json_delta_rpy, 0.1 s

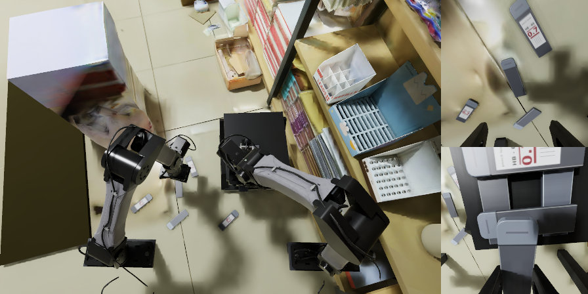R 246 -72 346, 11 -2 -99, -1 -100 2, 31. L 290 194 147, -3 3 -100, -20 -98 -3, 69. Camera 72 8 1158, 33 0 -94, 2 -100 0

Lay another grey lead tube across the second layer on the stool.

{"right": {"position": {"x": 7.7, "y": -4.9, "z": 0.2}, "rotation": {"roll": -0.2, "pitch": 0.8, "yaw": 0.2}, "grip": 0.00}, "left": {"position": {"x": -2.8, "y": 1.9, "z": -8.1}, "rotation": {"roll": -0.2, "pitch": -1.1, "yaw": 1.8}, "grip": 0.76}}
